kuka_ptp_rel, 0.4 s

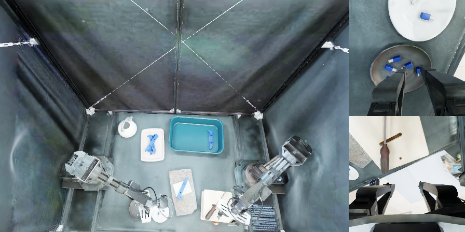R joints 41 -21 30 8 60 158, -236 -240 202, -32 17 -93, -48 -88 0, 45. L joints -25 11 23 -12 53 -29, -194 153 54, -17 3 -98, -97 -17 16, 18. Camera -219 19 1258, 45 -1 -89, 2 -100 2

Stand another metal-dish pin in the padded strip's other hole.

R: GRIP(45.8)
L: PTP_REL {A1 -1.54, A2 4.68, A3 -4.53, A4 -0.86, A5 7.42, A6 -2.33}
L: GRIP(18.1)
